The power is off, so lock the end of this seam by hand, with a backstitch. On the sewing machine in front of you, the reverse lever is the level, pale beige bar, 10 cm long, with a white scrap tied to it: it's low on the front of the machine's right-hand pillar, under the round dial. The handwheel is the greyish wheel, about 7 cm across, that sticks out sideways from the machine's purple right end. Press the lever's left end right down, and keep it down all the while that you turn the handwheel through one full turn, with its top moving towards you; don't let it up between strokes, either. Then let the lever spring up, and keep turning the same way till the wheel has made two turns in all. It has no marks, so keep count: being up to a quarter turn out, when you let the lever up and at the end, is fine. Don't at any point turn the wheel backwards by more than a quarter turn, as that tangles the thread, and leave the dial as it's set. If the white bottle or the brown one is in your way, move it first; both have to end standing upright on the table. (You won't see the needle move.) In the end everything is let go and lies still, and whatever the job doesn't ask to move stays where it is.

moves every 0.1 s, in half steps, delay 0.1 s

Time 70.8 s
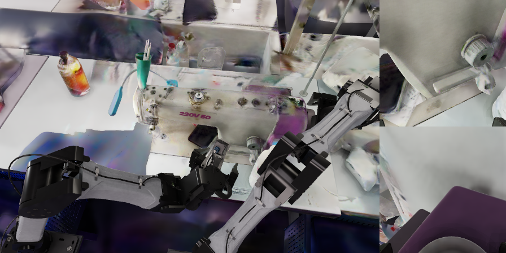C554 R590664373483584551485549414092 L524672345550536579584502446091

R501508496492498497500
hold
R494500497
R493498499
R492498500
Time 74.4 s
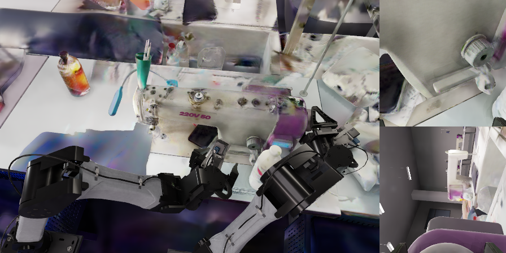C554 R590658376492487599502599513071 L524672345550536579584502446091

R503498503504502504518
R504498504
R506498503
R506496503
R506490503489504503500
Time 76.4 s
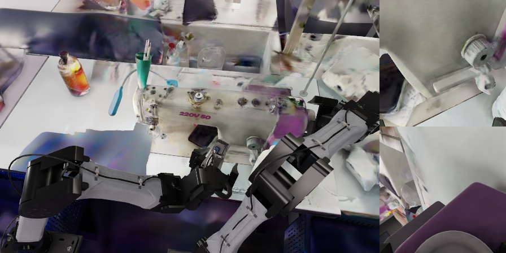C554 R588663374483571568482566427093 L524672345550536579584502446091

R517514492458496491500
R517522489460496491500
R516518490475498491500
R514510494487498490500
R509500494496498493460
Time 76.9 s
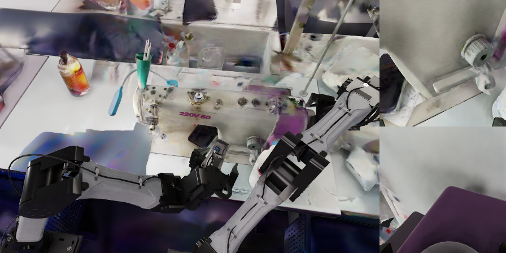C554 R589666373482586547484545412093 L524672345550536579584502446091

R504494496499498496460
R501496496500498497480
R500496494499498499489
R500498494499498499489
R501496496500498497489
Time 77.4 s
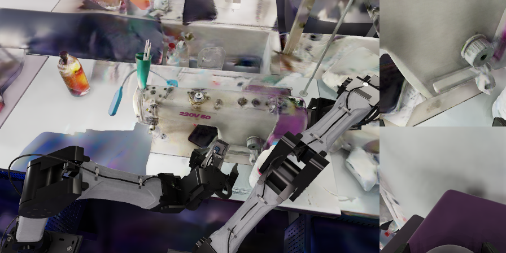C554 R590666373483587547484545412062 L524672345550536579584502446091

R501490499513498496490
R503484503524498493490
R500484503538498493490
R499484504545498492490
R499484504551498492490
R497486503551498492490
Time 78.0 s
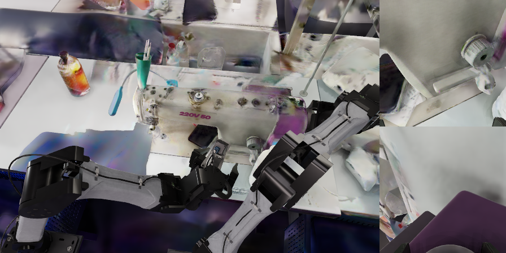C554 R590665374486576564486563423062 L524672345550536579584502446091

R497488503551498492490
R497490503551498492490
R497492500550500493490
R497494500548500492490
R499496499547500493490
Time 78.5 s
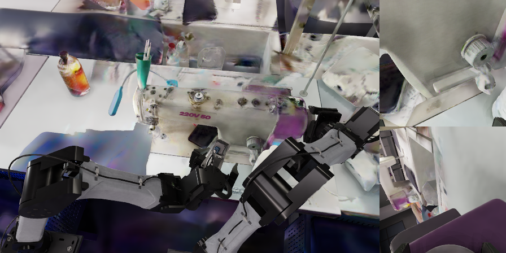C554 R590663376489546588491588453062 L524672345550536579584502446091

R499498499545502492490
R500498497544504493490
R500500497542504495490
R499500496542502495490
R501500496544502496490
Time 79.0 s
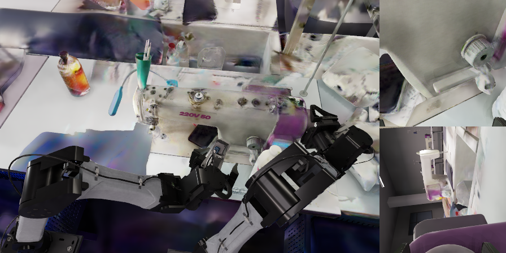C554 R590660376491510599497599489062 L524672345550536579584502446091

R501498496540504497490
R501496496534504497490
R503500497520504500531
R503502497508504503531
R501502499501502504518
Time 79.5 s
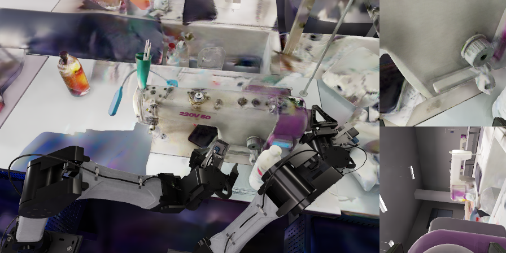C554 R590658376492485599502599515083 L524672345550536579584502446091

hold
hold
hold
hold
hold
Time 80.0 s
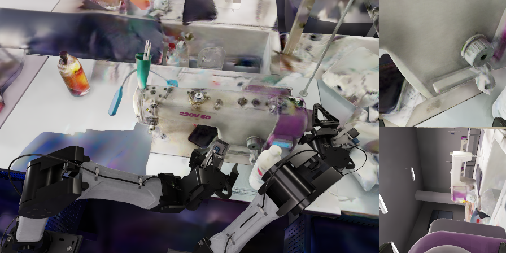C554 R591658376493485599502599515091 L524672345550536579584502446091

hold
hold
hold
hold
hold
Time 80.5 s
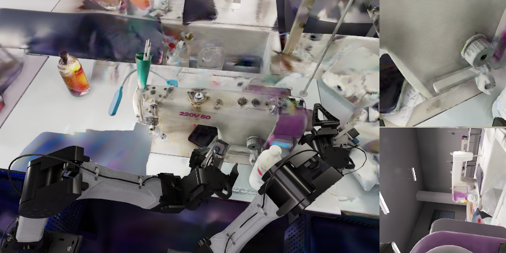C554 R591658376493485599501599516092 L524672345550536579584502446091

hold
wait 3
R502502487493500501500
R503502475487500501500
R503494452475500500500
R501476432469498494500
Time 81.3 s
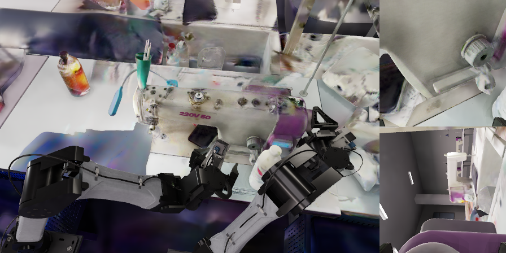C554 R591662375495491599494599508092 L524672345550536579584502446091

R498466421469496488500
R498452426472492477500
R496434436473492470500
R505414448476490462500
R514396455479492456500
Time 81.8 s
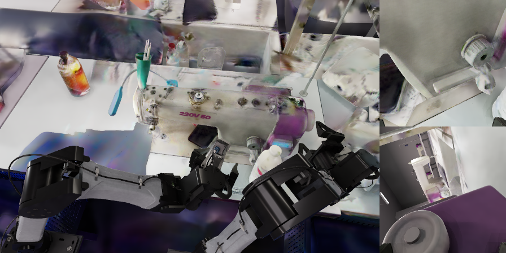C554 R589666361492524597474593474092 L524672345550536579584502446091

R523394458479492453500
R526404458478496457500
R529412458476496462500
R527424465482498465500
R527434473489498466500
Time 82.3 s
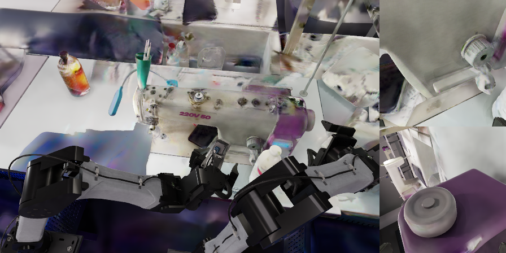C554 R589656353489547588479585452092 L524672345550536579584502446091

R520452483497498475500
R516458487502498482500
R513460490504500484500
R511462492504500487500
R510462493506500489500
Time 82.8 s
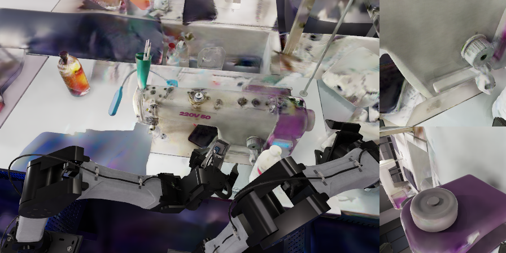C554 R591653351492553585487584447092 L524672345550536579584502446091

R510460493507500490500
R506464494506500492500
R500472497506498494500
R494478500504498496500
R496484501
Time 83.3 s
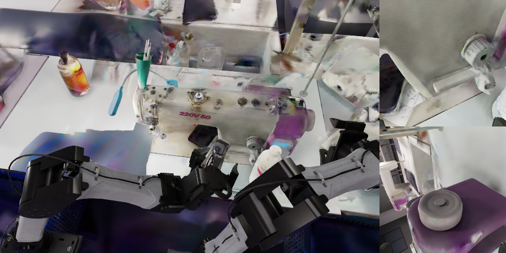C554 R593650350495552585490585448092 L524672345550536579584502446091

R497492500
hold
hold
hold
hold
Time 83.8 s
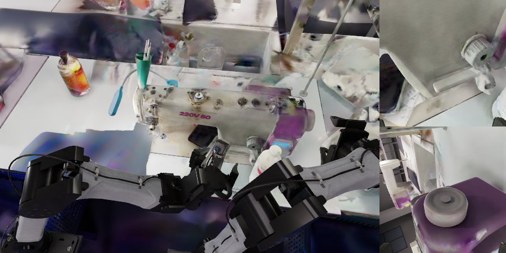C554 R592649350495551586492586449092 L524672345550536579584502446091

hold
hold
hold
hold
hold
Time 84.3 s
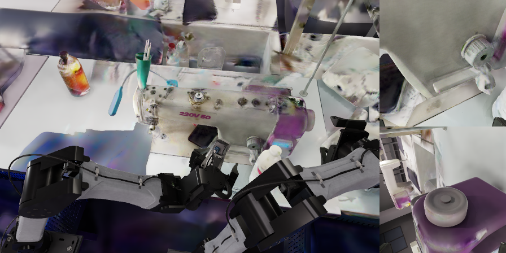C554 R592649350495551586492586449092 L524672345550536579584502446091

hold
hold
hold
hold
hold
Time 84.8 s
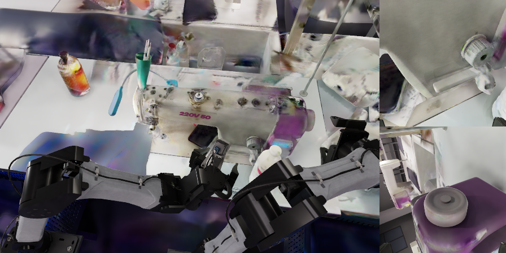C554 R592649350495551586492586449092 L524672345550536579584502446091

done
